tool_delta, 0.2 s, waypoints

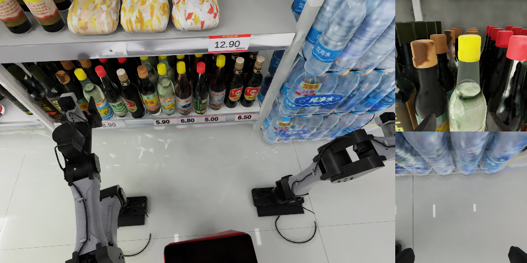R 593 699 311, -4 89 46, 100 2 5, 92. L -375 595 430, -19 -2 98, 98 0 19, 51. Camera 787, 0 88 47, 100 0 0

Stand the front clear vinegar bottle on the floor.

R500500500 L530496496505519500499
